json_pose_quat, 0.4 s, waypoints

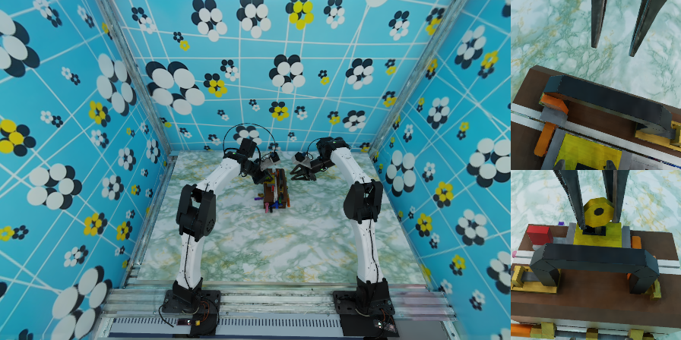R 469 -90 146, -7 84 -53, 100 9 1, 28. L 459 17 153, 21 -67 -71, -95 -30 0, 25. Camera -118 69 883, 64 1 -77, 1 -100 -1
{"right": {"position": [0.469, -0.090, 0.146], "rotation": [0.354, -0.590, -0.647, -0.328], "gripper": 0.028}, "left": {"position": [0.459, 0.017, 0.153], "rotation": [0.227, 0.746, -0.546, 0.306], "gripper": 0.025}}

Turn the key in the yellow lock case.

{"right": {"rotation": [0.354, -0.590, -0.647, -0.327], "gripper": 0.029}, "left": {"position": [0.459, 0.017, 0.152], "rotation": [0.217, 0.766, -0.518, 0.311], "gripper": 0.019}}
